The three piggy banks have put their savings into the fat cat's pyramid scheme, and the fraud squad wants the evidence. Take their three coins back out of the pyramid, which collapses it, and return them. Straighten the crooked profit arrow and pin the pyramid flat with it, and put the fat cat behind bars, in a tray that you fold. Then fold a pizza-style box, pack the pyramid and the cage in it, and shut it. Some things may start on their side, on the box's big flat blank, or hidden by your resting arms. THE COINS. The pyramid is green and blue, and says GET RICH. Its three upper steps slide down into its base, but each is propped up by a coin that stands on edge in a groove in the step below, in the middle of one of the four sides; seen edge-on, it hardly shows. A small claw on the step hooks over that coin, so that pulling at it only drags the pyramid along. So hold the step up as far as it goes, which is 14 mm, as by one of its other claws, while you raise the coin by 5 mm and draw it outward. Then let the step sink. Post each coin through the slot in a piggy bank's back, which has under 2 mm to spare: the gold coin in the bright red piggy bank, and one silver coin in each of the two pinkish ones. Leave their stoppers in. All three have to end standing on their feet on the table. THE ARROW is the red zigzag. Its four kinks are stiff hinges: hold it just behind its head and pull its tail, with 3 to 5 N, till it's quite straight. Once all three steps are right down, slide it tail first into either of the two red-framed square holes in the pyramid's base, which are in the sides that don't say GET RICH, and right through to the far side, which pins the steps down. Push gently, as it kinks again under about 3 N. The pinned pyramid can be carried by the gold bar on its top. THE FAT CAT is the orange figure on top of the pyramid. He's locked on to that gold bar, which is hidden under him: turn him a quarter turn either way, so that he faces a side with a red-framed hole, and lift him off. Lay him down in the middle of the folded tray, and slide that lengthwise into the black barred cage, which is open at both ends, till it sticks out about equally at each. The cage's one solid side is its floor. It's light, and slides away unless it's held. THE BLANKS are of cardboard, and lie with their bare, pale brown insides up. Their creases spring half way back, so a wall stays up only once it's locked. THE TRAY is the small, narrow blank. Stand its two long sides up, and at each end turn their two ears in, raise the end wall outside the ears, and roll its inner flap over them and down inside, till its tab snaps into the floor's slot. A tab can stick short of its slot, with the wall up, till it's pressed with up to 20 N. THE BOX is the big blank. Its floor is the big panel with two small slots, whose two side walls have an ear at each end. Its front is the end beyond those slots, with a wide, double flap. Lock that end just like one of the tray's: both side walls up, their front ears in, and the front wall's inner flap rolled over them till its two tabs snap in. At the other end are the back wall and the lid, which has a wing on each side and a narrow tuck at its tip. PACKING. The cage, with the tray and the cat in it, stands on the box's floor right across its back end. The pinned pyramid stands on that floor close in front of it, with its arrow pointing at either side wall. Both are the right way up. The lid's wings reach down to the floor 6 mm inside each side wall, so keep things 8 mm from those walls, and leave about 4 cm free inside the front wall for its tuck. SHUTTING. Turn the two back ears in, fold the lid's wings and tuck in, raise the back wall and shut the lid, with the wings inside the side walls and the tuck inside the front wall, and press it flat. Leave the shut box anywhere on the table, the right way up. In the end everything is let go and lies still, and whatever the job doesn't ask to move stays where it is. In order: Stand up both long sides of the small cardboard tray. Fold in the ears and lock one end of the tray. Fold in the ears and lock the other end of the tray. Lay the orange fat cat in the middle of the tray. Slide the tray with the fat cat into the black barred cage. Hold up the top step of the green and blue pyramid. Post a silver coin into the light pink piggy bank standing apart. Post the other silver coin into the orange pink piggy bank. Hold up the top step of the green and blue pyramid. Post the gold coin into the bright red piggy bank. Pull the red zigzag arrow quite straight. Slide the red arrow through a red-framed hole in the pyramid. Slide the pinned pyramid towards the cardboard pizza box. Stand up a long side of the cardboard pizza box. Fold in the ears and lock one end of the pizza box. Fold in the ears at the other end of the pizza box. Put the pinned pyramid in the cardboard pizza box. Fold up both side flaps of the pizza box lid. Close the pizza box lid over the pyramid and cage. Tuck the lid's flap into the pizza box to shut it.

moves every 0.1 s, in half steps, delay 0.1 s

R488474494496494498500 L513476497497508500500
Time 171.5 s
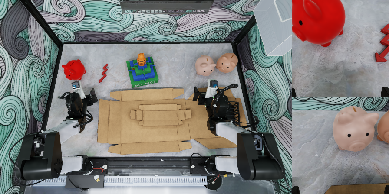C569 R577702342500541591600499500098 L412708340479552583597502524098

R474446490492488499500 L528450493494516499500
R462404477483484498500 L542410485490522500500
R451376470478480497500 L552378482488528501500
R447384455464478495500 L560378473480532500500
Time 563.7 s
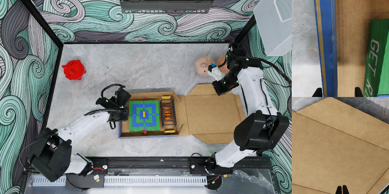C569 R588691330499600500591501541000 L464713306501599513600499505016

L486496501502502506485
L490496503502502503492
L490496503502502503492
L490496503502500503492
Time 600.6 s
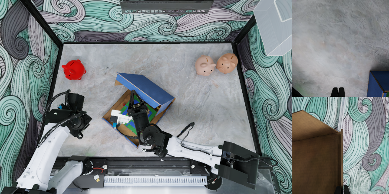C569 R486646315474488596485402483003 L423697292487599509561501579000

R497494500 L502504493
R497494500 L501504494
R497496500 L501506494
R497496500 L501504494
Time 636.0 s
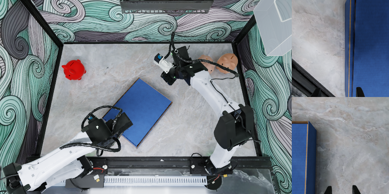C569 R524687354461584537564497576023 L459688278491599511562497578040

R574486435488496497530 L483434485492502506529
R575486437489496499516 L489442489494502505516
R553484448493496501500 L491458492495500504500
R538480455495494504520 L495470494495500504512
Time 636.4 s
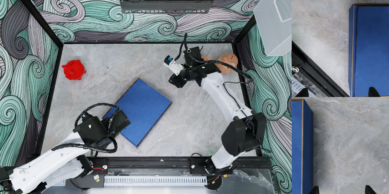C569 R535686349464587534565498576052 L457678277490599510562499578068

R530484457495494504520 L499480496497500502512
R530486454495494504511 L503482500498502501506
R529486459495496504500 L506482501
R523486462 L507484502
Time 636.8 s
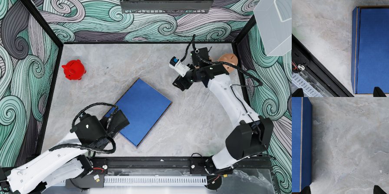C569 R540685346463587533564498577072 L456676276488599509563501578080

R516488465495496504500 L508486504
R515490463495496504508 L508490504
R516490465495498504508 L508492504
R517488464 L508492504
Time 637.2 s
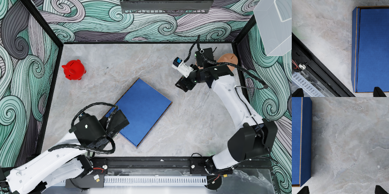C569 R542684345463587532564499577080 L456675275488599509563501578080

R514488466 L508492504
R508490468 L508492504
R505494471495498504500 L506492505
R502494473495498504500 L506492505
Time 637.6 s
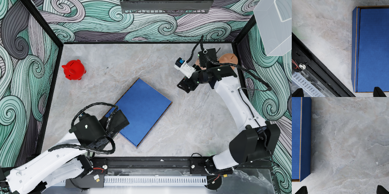C569 R544683344463587533564498577080 L456675276488599509563501578080

R502496473495498504500 L505494504
R502494473 L504496502
R502494473 L504496502
R502494473 L504496502
R502494473 L504496502
R500494474 L504496502
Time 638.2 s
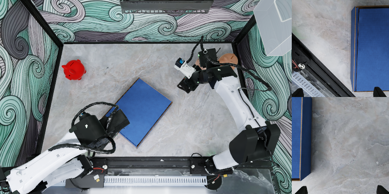C569 R544683343463587532563499577080 L457675276488599509563500578080

R501494479
R500496487
R501500492
R499502493
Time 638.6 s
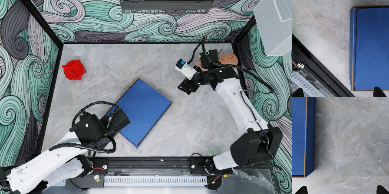C569 R544682341462587532563500577080 L457674276489599509563500578080

R499502493
R499502493
R499502493
R499500493
R499500493
R499500493
R499500493
R499500493
R499500493
R499500496
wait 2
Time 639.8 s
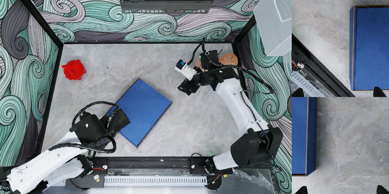C569 R544682340461587531563501578080 L457674276489599509563500578080

hold
hold
hold
hold
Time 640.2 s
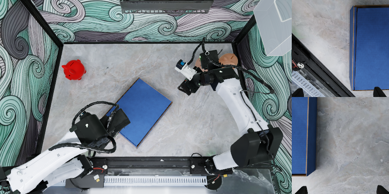C569 R544682340461587531563501578080 L457674276489599509563500578080

hold
hold
hold
hold
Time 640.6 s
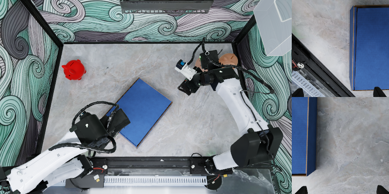C569 R544682340461587531563501578080 L457674276489599509563500578080

hold
hold
hold
hold
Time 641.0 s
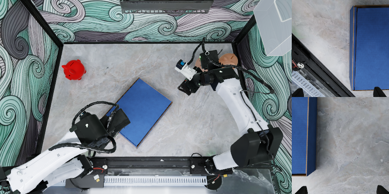C569 R544682340461587531563501578080 L457674276489599509563500578080

done
